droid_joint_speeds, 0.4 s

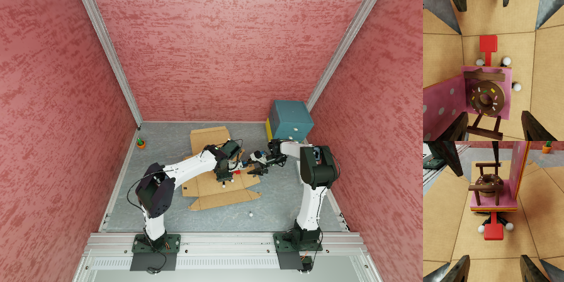R joints 4 120 76 -55 -66 -101, 333 -126 81, -14 90 -41, 99 16 1, 52. L joints -48 104 84 -51 -4 34, 284 5 124, 26 -20 -94, -96 -16 -23, 62. Camera -130 85 869, 64 -2 -77, -1 -100 2

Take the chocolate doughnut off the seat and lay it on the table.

[0.00, 0.00, 0.00, 0.00, 0.00, 0.00, 0.44, 0.05, 0.06, -0.04, 0.12, 0.01, 0.08, 0.33]
